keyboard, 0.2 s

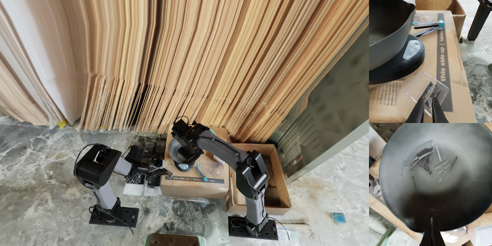R 32 879 434, -5 98 19, 71 -10 70, 2. L -89 979 376, 89 46 1, 1 1 -100, 12. Camera 1189, 1 82 57, 100 -1 0

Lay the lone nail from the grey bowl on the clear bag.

R> a14 s24 i2 e4 j6 x2 L> a1 s3
